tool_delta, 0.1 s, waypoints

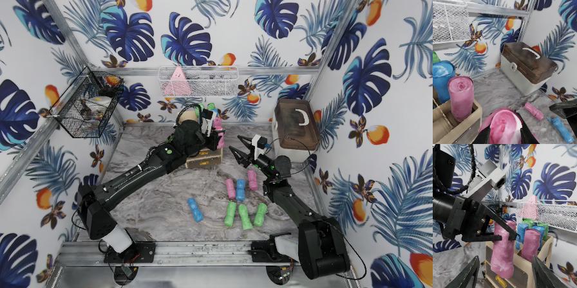R 76 549 442, -79 -27 55, 58 -4 82, 61. L 12 539 495, 66 28 70, 75 -20 -63, 24. Camera 886, 0 78 62, 100 0 0

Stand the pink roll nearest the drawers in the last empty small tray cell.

R463510482495479507501 L512471491503496506476
